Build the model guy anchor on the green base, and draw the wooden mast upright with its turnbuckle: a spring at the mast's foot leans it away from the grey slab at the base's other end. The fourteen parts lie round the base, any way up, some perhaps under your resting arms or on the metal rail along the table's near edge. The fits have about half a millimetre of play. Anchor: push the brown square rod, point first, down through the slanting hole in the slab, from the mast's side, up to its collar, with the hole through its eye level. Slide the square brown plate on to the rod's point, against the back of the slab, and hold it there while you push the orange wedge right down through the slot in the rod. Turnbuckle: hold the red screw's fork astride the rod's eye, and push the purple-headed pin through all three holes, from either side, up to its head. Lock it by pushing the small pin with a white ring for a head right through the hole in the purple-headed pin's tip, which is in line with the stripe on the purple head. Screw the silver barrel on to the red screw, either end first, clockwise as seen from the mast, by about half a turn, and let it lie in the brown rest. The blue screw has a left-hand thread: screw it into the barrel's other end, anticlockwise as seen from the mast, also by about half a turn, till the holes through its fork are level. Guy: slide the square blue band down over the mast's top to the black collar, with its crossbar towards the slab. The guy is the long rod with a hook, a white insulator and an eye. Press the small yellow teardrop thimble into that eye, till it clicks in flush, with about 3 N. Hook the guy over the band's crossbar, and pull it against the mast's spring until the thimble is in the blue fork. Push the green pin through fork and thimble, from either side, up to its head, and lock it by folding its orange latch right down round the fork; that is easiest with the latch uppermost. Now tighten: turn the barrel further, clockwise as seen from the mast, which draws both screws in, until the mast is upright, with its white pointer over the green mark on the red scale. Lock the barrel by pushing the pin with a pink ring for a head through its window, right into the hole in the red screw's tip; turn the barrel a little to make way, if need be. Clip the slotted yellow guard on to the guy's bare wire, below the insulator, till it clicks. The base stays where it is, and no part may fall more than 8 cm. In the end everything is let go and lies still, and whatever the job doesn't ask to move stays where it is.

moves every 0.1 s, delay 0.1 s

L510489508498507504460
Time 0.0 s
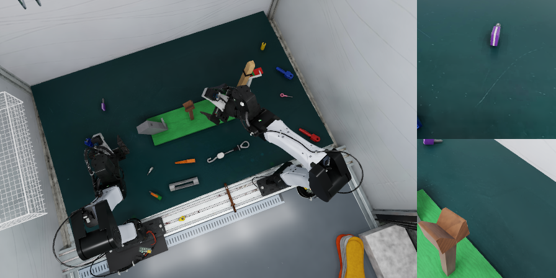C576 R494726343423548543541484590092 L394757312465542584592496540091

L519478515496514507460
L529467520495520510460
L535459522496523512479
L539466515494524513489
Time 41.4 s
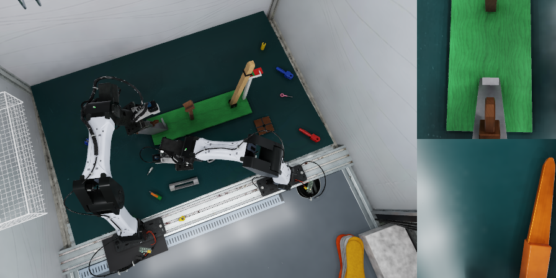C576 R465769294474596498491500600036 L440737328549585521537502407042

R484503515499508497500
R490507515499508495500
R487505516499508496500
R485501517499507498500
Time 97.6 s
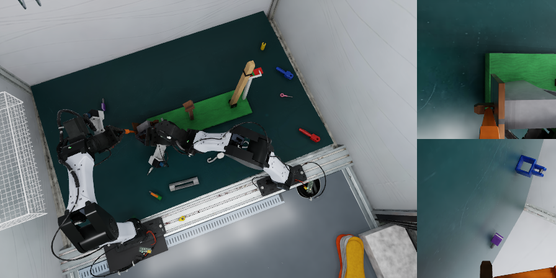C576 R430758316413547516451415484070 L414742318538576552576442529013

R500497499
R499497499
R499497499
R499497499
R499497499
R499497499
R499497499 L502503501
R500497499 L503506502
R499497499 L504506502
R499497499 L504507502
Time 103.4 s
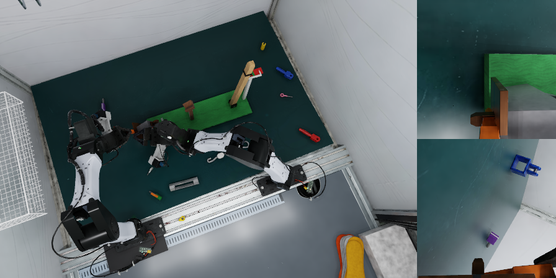C576 R429756316412545516452414482090 L418748319537576553577442529013

R500507500 L522529470483504493490
R500507500 L524531467481504492490
R500507500 L525533465479505492490
R500507500 L527535463478505491490
R500507500 L527535463478505491490
R500507500 L528537461477505491490
R500507500 L529539459476505490490
R500507500 L531540457475505490490
R500507500 L532542455474506489490
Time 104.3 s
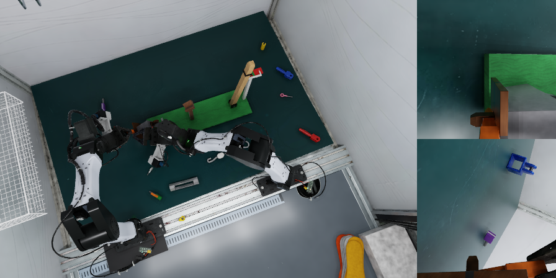C576 R429755316412545516453413483091 L418748319538576553576442529013

R500507500 L532542455474506489490
R500506500 L532542455474506489490
R500506499 L532542455474506489490
R500506500 L532541455474506489490
R500506500 L532542455474506489490
R500506499 L532542455474506489490
R500506499 L532541455474506489490
R500506500 L532542455474506489490
R500506500 L532542455474506489490
R500506499 L532542455474506489490
R500506499 L532541455474506489490
R500506500 L532542455474505489490
R500506499 L532542455474506489490
R500506499 L532542455474506489490
R500506500 L532541455474506489490
R500506499 L532542455474506489490
R500506499 L532541455474506489490
R500506499 L532542455474506489490
R500506500 L532541455474506489490
R500506499 L532542455474506489490
R500506500 L532541455474506489490
R500506500 L532541455474506489490
R500506500 L532542455474506489490
R500506500 L532542455474506489490
R500506499 L532542455474506489490
R509502498 L526535463478505491490
R518497496 L521528470482504493490
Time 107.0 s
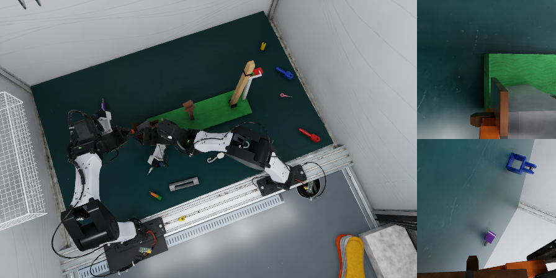C576 R429755316412544516453413483091 L418748319538576553576442529013

R523494495 L516521478487503495490
R523482497 L511515485491502496490
R516471500501500503500 L506508492495501498490
R512473500502500503500 L501502499499500500490
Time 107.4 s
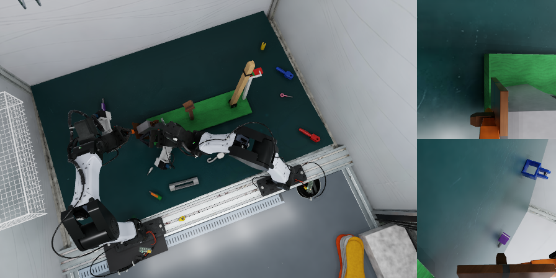C576 R436758314413548515450415485091 L418748319538576553576442529013

R508482500 L502502498499500500514
R506489499 L502503498498501500510
R504492500 L502503498498501500507
R503490500 L499501497
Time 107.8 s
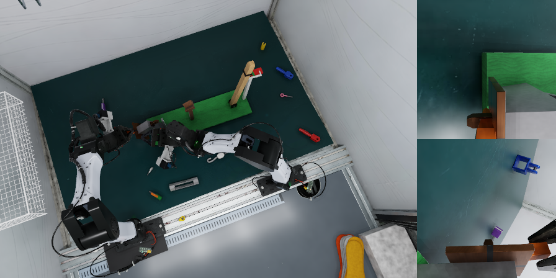C576 R437755314413546516452414485091 L419749320538576552577442528023

R503490500 L496497497
R503490500 L496497497
R503490500 L496497497
R503490500 L492488491
R503490500 L487480486
R503490500 L484472481
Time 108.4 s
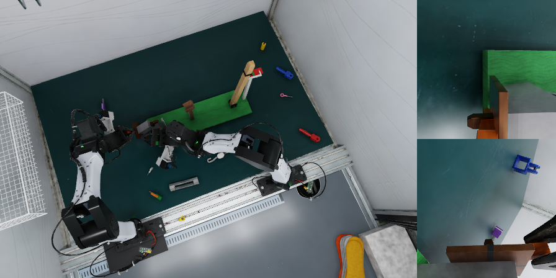C576 R438754314413546516452414485091 L419750319539577550577442529022

R502492501 L482462479
R502498501 L476466495502500506514
R502503501 L470475510501501511514
R502504500 L470486519499502513508
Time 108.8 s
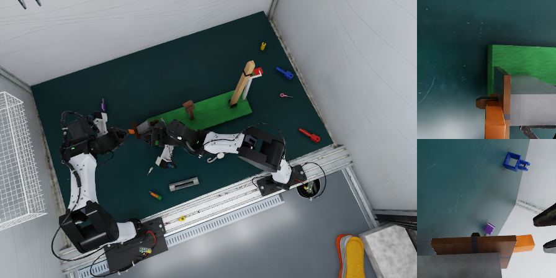C576 R438751314412544516454413484091 L414743317538578551577444529031

R502504500 L467500522495502515500
R502504500 L467508520493502516500
R502504500 L466507521493502517500
R502504500 L464506522494502518500
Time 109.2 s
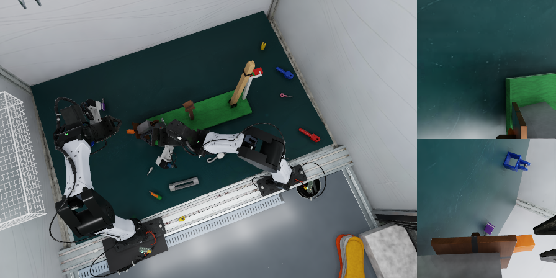C576 R438751314412544516454413484091 L406744328528583549584455528035

R502504501 L464507523494503518500
R502503500 L465508521493503518500
R501502501 L465511520492503519500
R501502501 L466512517492503518500
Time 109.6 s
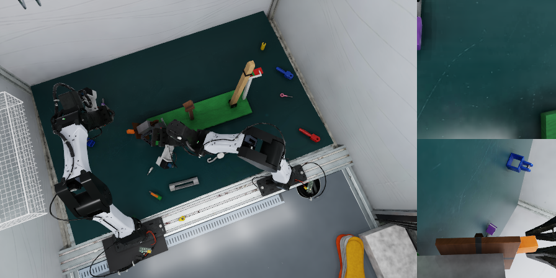C576 R438752314412545516453414483091 L396747338516588545591470527035

L469511515492503517500
L475507507493502513500
L478505503493502512500
L480503501494502511500
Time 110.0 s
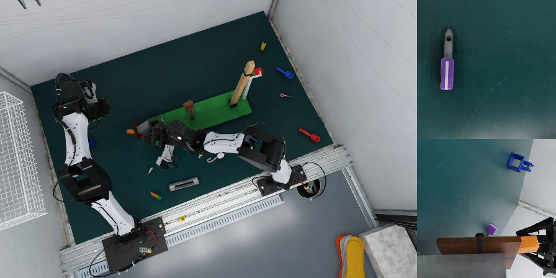C576 R438752315412545516452414483091 L390753346504592540595484526035

L481502502494502510500
L483503501495501509500
L485502499495501507500
L488500496495501506500
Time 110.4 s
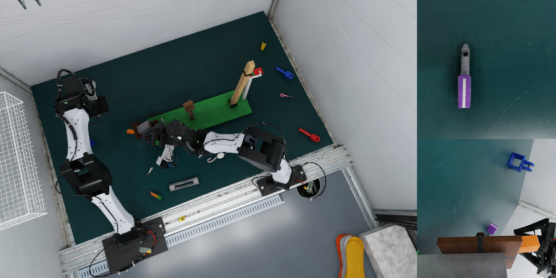C576 R438752315412545516452414483091 L386755349498593537597493524035

L488498497496501505500
L488498497496501505500
L488499498496501505500
L488500498496500505500
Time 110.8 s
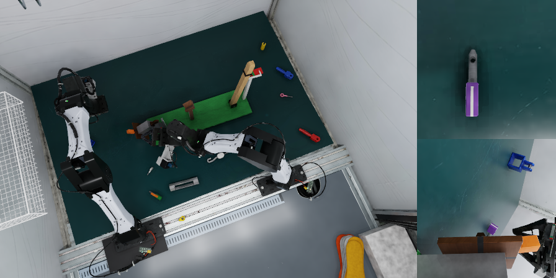C576 R438752315412545516452414483091 L385756350495593536597496523035

L490499496496500504500
L492497495497500503500
L493495494497500503500
L493495494497500502500
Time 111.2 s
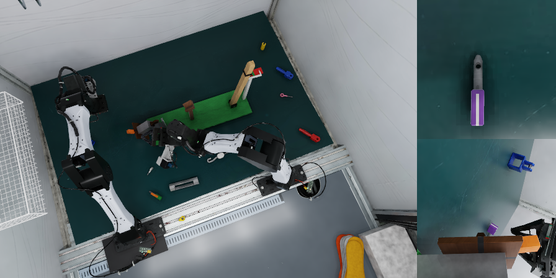C576 R438752315412545516452414483091 L384758351493593535597499523035

L493494494498500502500
L494495494498500502500
L494496493498500502500
L494496493498500502500
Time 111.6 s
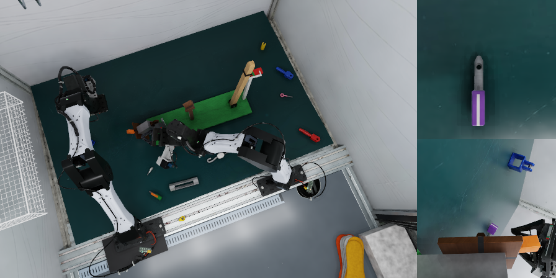C576 R438752315412545516452414483091 L383757351493593535597499523035

L494496493498500502500
L494496493498500502500
L494496493498500502500
L495496494
L496496494
L497495496
